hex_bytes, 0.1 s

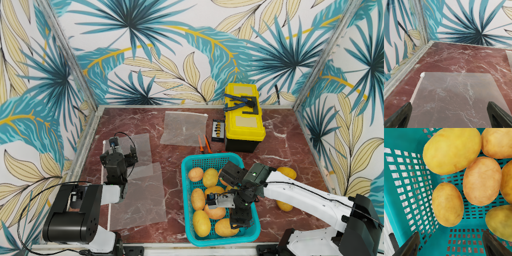R 158 781 230, -18 96 -19, 8 21 97, 76. L -301 782 504, -26 30 92, 96 1 27, 93. Camera 895, 1 78 63, 100 -2 0

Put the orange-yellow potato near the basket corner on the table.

8097F98017FF8117FF2F4800800800800800800000
